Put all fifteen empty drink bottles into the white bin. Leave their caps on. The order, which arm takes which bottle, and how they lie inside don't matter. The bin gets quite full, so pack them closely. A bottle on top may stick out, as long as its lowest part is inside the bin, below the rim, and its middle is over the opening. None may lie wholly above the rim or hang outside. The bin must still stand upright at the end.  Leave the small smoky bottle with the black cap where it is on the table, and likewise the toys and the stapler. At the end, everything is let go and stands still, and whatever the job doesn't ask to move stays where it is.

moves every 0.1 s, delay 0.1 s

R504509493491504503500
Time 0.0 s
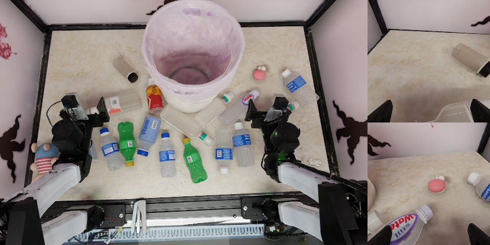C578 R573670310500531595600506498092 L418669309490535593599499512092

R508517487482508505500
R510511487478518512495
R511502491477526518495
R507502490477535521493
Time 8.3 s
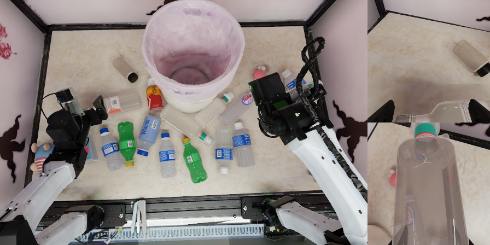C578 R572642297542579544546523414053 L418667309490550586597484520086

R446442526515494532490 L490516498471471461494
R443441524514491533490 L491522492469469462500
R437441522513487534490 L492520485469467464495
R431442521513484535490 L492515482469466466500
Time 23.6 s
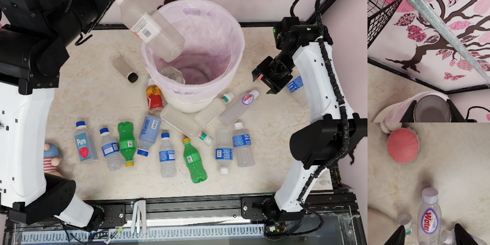C578 R571666321494600495569500428060 L463582344527534590569428506034

L501493499
hold
L500502499
L501503498
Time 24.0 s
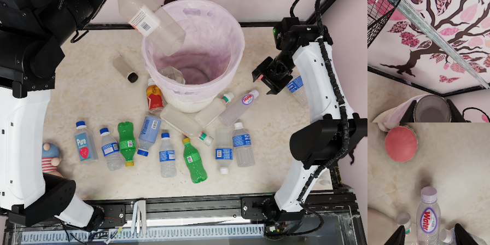C578 R571666321494600494569500428060 L463579344527530591569427504034

L500503498
L500503499
L499501499
hold
hold
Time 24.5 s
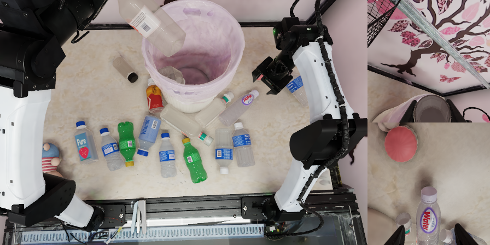C578 R571666321494600494569500428060 L463580344527531591569428504034

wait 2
L509503501502504505490
L518505503504507511490
L534515507505511516490
L549524510505515518490
L555534514504515519490
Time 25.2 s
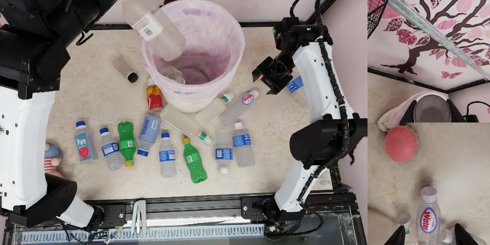C578 R571666321494600494569500428060 L471581342532531590577436495034

L554544519502514518490
R499503507503501500500 L551548518501513518490
R499507513506501500500 L548545515502513517490
R499517515507502501500 L546543512502512517490
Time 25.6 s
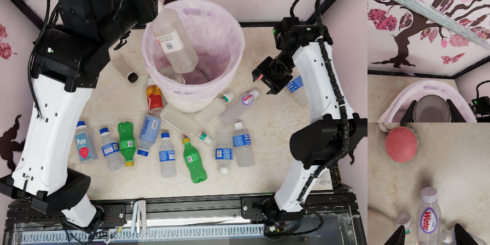C578 R571666322494600496569501428060 L488594345540538583585450482034

R498526513506503501500 L544544511502512516490
R498531508505503501500 L541549510501511516490
R497531507505502500500 L537558510499510517490
R498528504504502500500 L533563510498509518490
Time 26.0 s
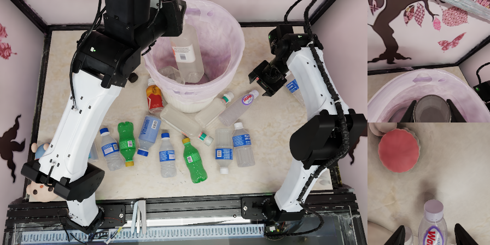C578 R570678322494600496568501426060 L501604345545544577588463470034

R498523503504501500500 L529567511498508519490
R498517501503501500500 L525570511497507519490
R498513499502500500500 L522570510497506519490
R498507498501500500500 L517567509497505517490
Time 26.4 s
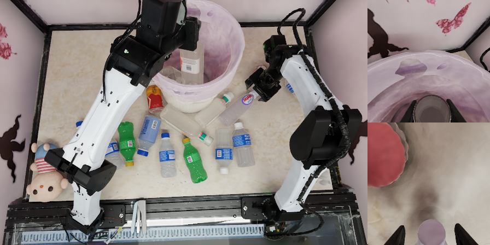C578 R570685321494600495567501426060 L510621345545553572589476462034

R498504496499500500500 L513562508497504516490
R498501497 L509550506497502511490
R498501497 L506542506496501507490
R498501497500500500485 L503535506496499505490
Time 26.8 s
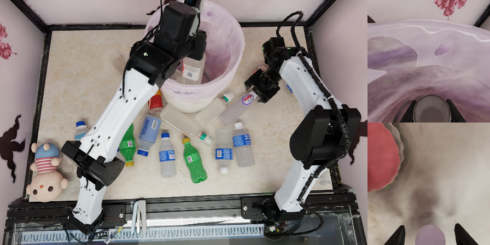C578 R570686320494600495567500426060 L513630346543559569589484458034

R498501497500500500485 L503530506497499504490
R498501497500500500492 L502528506497499504490
R498500498 L502527506497499504490
R498499499 L502527506497499504490
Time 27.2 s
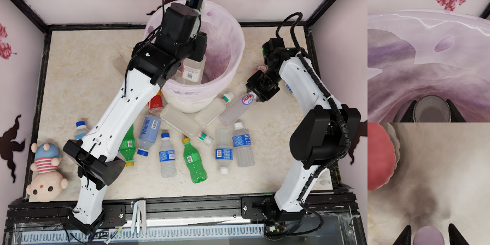C578 R570687320494600494567500426045 L513632346543559568589484458034

R498497500 L502526506497499504490
R498496501501500500460 L501521504498499503514
R499496501501500500460 L500510502499499502512
R500497501501500500471 L499500501501499501511
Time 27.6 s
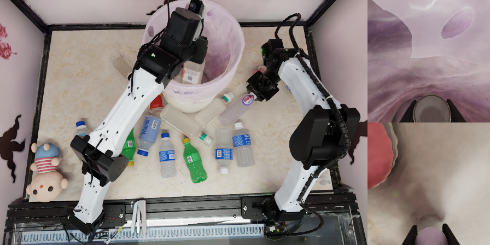C578 R570687319494600494567500426031 L514639347540563567590486459045

R500498501501500500471
R500498501500500500471
R500500500
R501499496498500500490 L500498499
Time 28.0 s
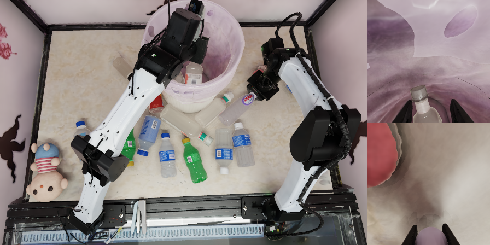C578 R570686320494600495567500426031 L514639347539563567590487459045

R501498492496500500490 L500498499
R503490487494499500490 L498494497
R505481483492499500490 L496490495501501501500
R507460481492500500490 L492476491502502501500
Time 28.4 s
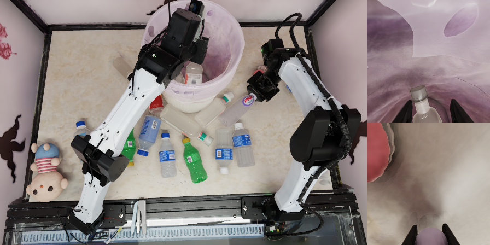C578 R570686318494600492567498426031 L514639347539563567590487459045

R510440480493500500490 L488461487504502501500
R506428476497500500490 L483448479504503501500
R502424471498501500490 L480438473505504501500
R499441475500500500490 L475437463503505503500
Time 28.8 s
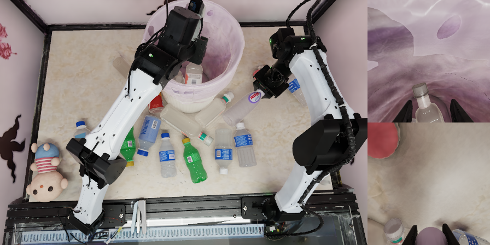C578 R571669315494599492567498425031 L512634345540562568590490457045

R498458487503499500490 L473443454500506506500
R499482492 L468456442496508510500
R499495496 L464466433492510512500
R500500498 L460476427489510513500
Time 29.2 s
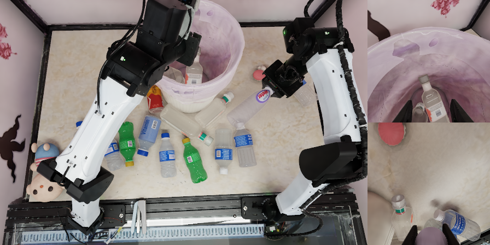C578 R570655311494600497567502425031 L503614331539563567587497452045

L459483424487510513500
L469490441490507509500
L479493459493504505500
L490500477495502502500
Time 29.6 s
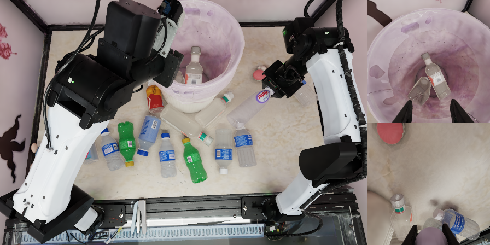C578 R570654311494600496567501425031 L494606315538569562585501447045

R500502500 L496504486495501501500
R500504500 L497504490496501501500
R500504500 L497501490497501500500
R500504500 L498500491497501500500
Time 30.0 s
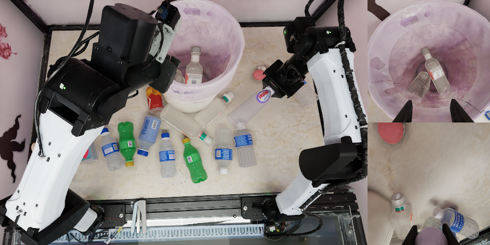C578 R570653311494600496567501425031 L493606312537571560584501446045

R500504500 L498500491
R500504500 L498498492
R500504500 L499496494
R500503500 L499495496
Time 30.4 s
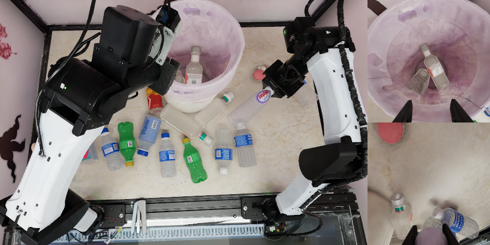C578 R570654311494600496567501425031 L493608311537573557584500446045

R500502500 L499494498
L500494499
L500496500
L500498501
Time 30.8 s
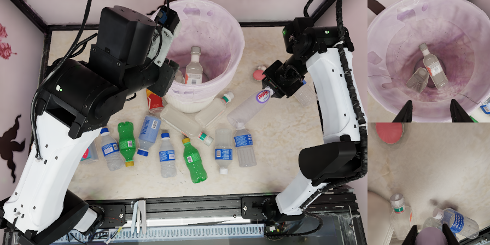C578 R570654311494600495567501425031 L493607310538573557584500445045

hold
hold
R499489504505497500490 L494490506505499497500
R497477509511493499490 L488481511509498494500
R493449514521489498490 L465475512512494493500
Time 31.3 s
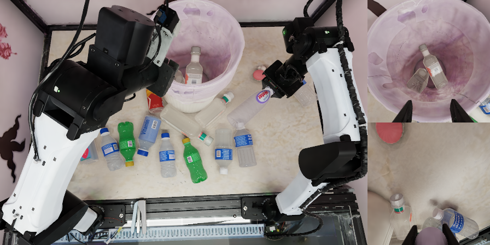C578 R570654311494600496568501427031 L492605309539571559584500445045

R489423518531487498490 L445472514513490492500
R487400515539487498490 L428481510513486494500
R487389509542487498490 L425487506512485495500
R488388502543489498490 L427500498511486496500
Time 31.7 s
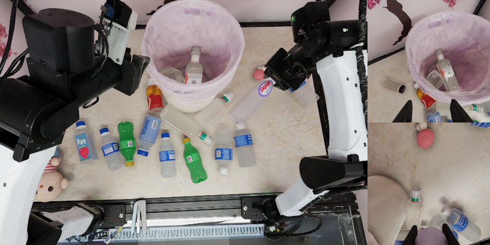C578 R565632315492597524577522440031 L470599309533562571591499458045

R487392500542490499490 L429507496510486497500
R486394500542492500490 L432516490510486498500
R485391501545494501490 L434518487510485498500
R482387505548496503490 L438524481510485499500
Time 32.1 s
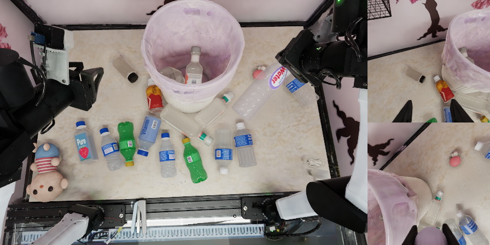C578 R559602314486581557581543460031 L445604302521556580597499476045

R481383508550498505490 L439527479511485500500
R474393524548499506490 L444535476510485501500
R469406536545500506490 L448540474508485501500
R461446548532500503490 L461539478504488501500
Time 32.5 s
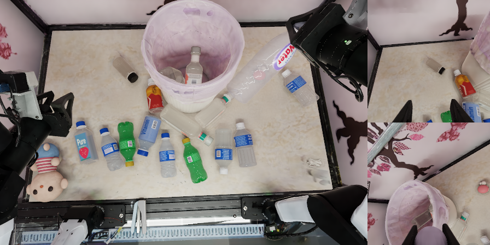C578 R550575317478551583581558486031 L425616289505550586600499495045

R456482558520500500490 L471536483500490501500
R462510549508499498490 L485522494499495501500
R471518534502499498490 L492514501
R488500516505500499490 L495507505
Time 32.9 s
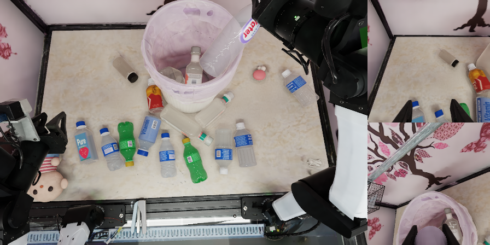C578 R535583331475549583583555492031 L419623283498550587600499503045

R498483506508501501490 L495507506
R502478504509502502490 L495507506
R503477504509502502490 L497506504
R503477504509502502490 L499504503
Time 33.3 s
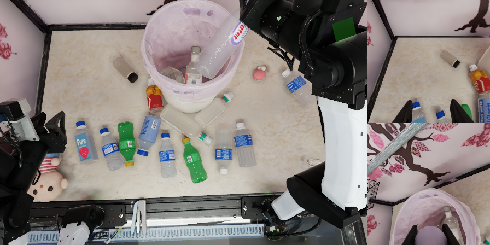C578 R533584332475550583583555492031 L418623284497549587600500504045

R503477504509502502490 L499503502
R502481504508502502490 L500502501
R501486503506501501490 L500501500
R501490502504501501490
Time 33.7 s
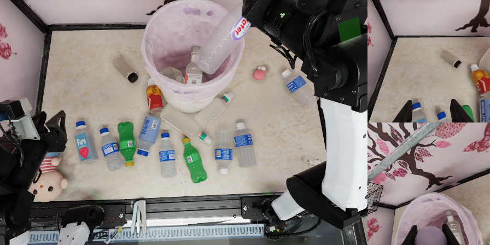C578 R534580333476545586583556494031 L418624285497549587600500504045

R500494500
R500496499
R500498499
hold
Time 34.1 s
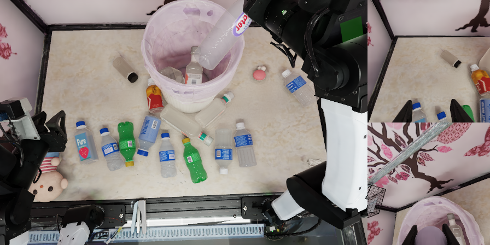C578 R534579333476543587582556495031 L418624285497549587600500504045

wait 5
R496508504499500497490
R493515509499500495490
R484534516495499491490
R478552523492498488490
R475563524489497486490
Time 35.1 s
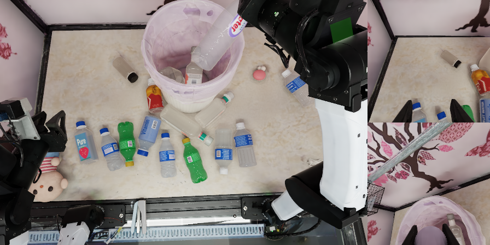C578 R530583335477545586585552496031 L418624285497549587600500504045

R475570523487497486490
R478567519487498487490
R481565515487498487490
R484564512487499487490
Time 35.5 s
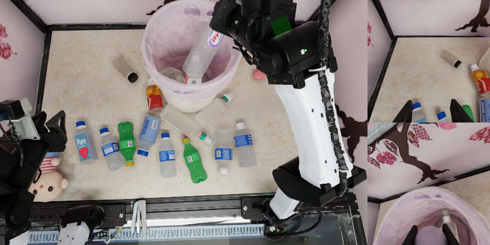C578 R522599340479556580590543494031 L418624285497549587600500504045

R487566509487499487490
R489567506486500488490
R491567505486501489490
R490568506487502490490
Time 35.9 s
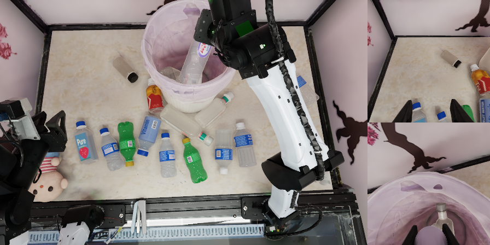C578 R516617343484566573594532492031 L418624285497549587600500504045

R491572505486502491490
R491567503487503492490
R492559503489503494490
R495545501491502496490
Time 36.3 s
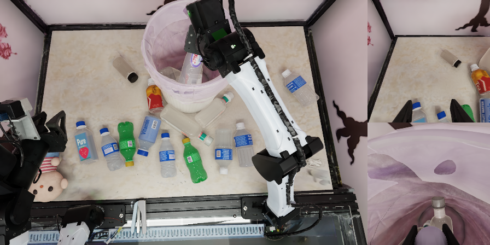C578 R512634344489575565597523489031 L418624284497550587600500504045

R498535499493502497490
R501525499495502497490
R501521499495502498490
R501518499496502498514
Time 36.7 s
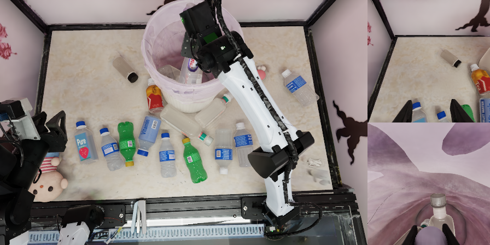C578 R511638344490577563597522489031 L418624284497550587600500504045

R502518499496502498512
R502517499496502498511
R502517499496502498500
R502517499496501498500
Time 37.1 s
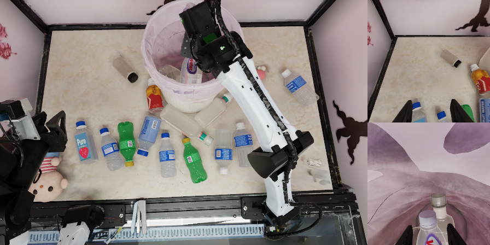C578 R510639344490577563597522488042 L418624284497550587600500504045

R502514498497501498500
R502508498
R501501499499499499500
R501490500502497499500
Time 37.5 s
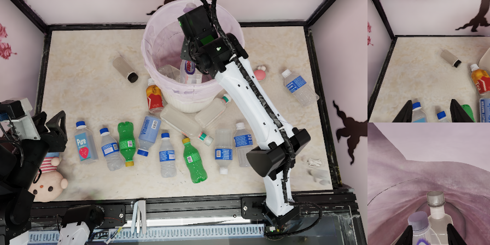C578 R511643344492579561597520487042 L418624284497550587600500504045

R501484500503495498500
R503468497506493498500
R504452495510490499500
R505439490512487499500
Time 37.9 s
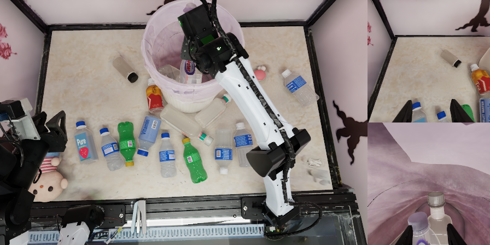C578 R511642344492579561598517490042 L418624284497550587600500504045

R506424484514485500500
R506416475515480500500
R505419467513476499500
R508430452510469494500
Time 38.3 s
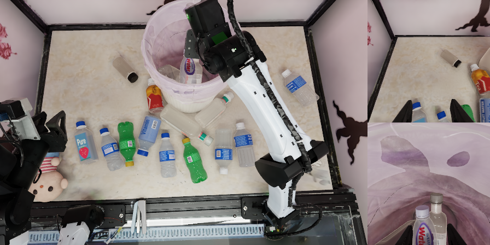C578 R513624338484572568599516507042 L418624284497550587600500504045

R510439440508463490500
R515457426504461487500
R517466420503461487500
R517476436502472491500
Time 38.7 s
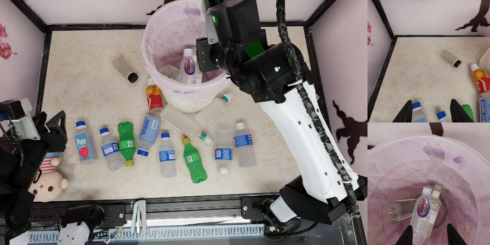C578 R517611320471571564592504538042 L418624284497550587600500504045

R516482455502483495500
R509488476502491498500
R506495487500494499500
R503494491500495501500
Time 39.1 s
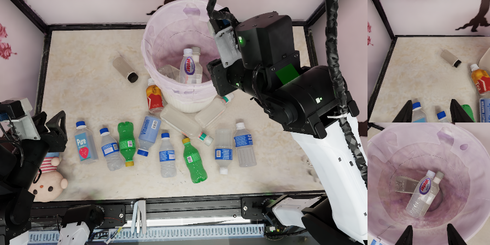C578 R520608311468572561588499548042 L418624284497550587600500504045

R503492492501496501500
R503491492501496502500
R503491493501497502500
R502491493501497502500
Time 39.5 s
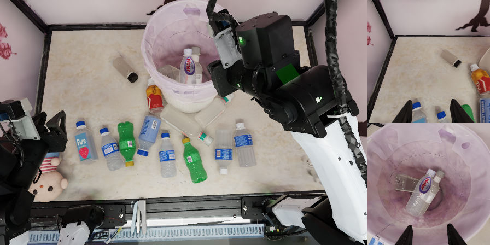C578 R521608310467573560587499549042 L418624284497550587600500504045

R502491494502498502500
R501494496
R500498498
hold
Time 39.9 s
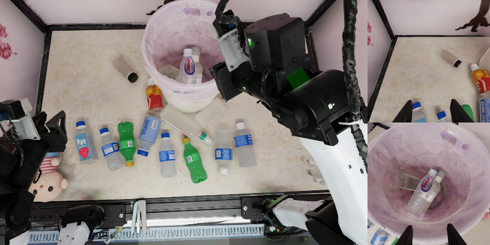C578 R522606308464572560586500552042 L418624284497550587600500504045

R499501503
R499500503
R499500503
R499500503
R499500503
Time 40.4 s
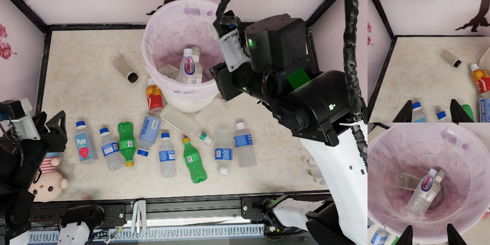C578 R522606308464572560586500552042 L418624284497550587600500504045

R499500502
R499501502
hold
hold
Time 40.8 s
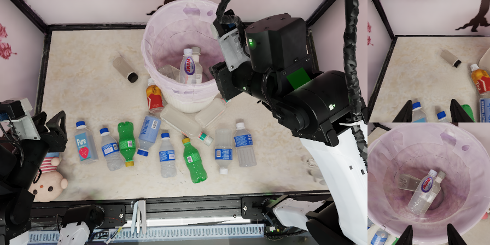C578 R521606308464571560586500552042 L418624284497550587600500504045

R510497510503501495500
R520494519507502491500
R540487534510505487500
R555482544513508484500
